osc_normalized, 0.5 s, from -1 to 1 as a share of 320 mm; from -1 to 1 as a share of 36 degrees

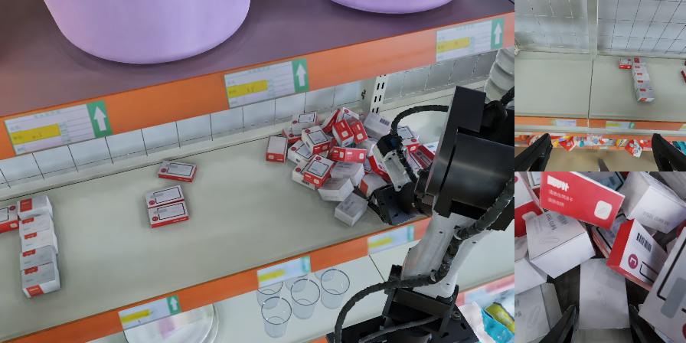R 252 -415 14, 69 11 -71, 15 -99 -1, 48. L 109 354 239, 85 0 -53, 2 -100 4, 93. Camera -244 3 737, 64 -22 -73, -33 -94 0

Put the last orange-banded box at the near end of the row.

[-0.002, 0.001, 0.000, 0.003, 0.000, -0.002, -0.05, 0.000, 0.000, 0.000, 0.000, 0.000, 0.000, -1.00]
